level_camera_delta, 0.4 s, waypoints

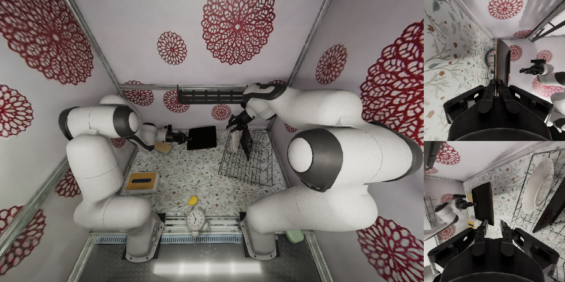R 119 598 600, -62 79 1, 78 62 -6, 32. L -162 735 631, 98 20 2, 20 -98 0, 5. Camera 896, 0 77 64, 100 0 0

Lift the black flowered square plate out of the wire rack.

R541516526493511461499 L458573572499501528496
